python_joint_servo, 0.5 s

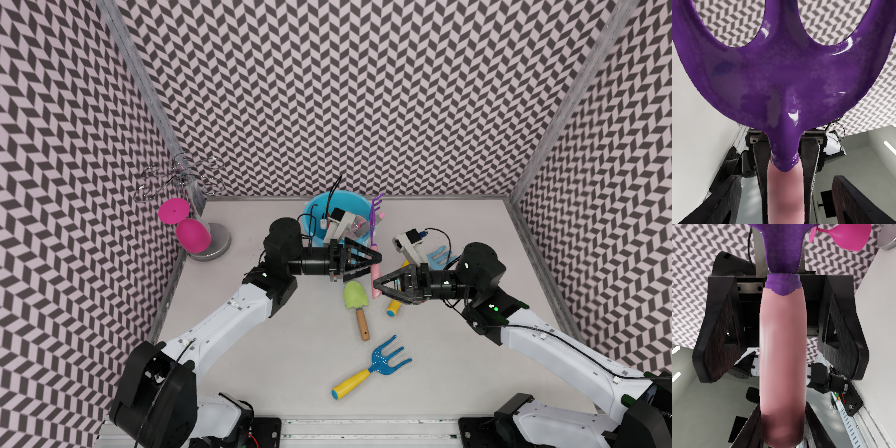R joints 31 68 44 23 -58 69, 211 -8 313, 0 100 -1, 33 0 -94, 27. L joints -28 78 55 22 63 -69, 255 -1 329, -2 -100 -1, -32 0 95, 65. Camera -106 69 884, 64 1 -77, 0 -100 -1
right.servo_j([0.549, 1.192, 0.773, 0.401, -1.020, 1.207])
right.gripper.move(0.027)
left.servo_j([-0.487, 1.366, 0.960, 0.379, 1.095, -1.203])
left.gripper.move(0.065)

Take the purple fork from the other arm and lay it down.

right.gripper.move(0.000)
left.servo_j([-0.496, 1.388, 0.990, 0.370, 1.071, -1.191])
